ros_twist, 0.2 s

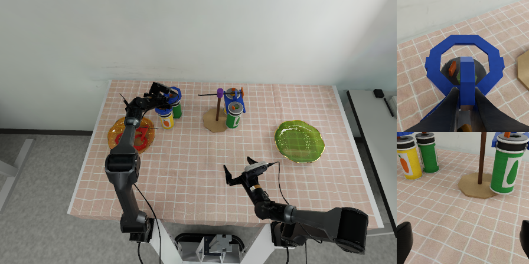R 243 -99 167, 87 36 -34, 38 -92 0, 101. L 556 229 198, 67 -36 -64, -47 -88 0, 9. Camera -91 41 1034, 49 3 -87, 3 -100 -1

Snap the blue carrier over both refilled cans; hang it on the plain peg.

right_twist: {linear: {x: 0.003, y: 0.004, z: 0.006}, angular: {x: 0.00, y: -0.01, z: 0.01}}
right_gripper: {position: 0.102}
left_twist: {linear: {x: 0.000, y: -0.004, z: -0.013}, angular: {x: 0.00, y: 0.00, z: 0.00}}
left_gripper: {position: 0.000}
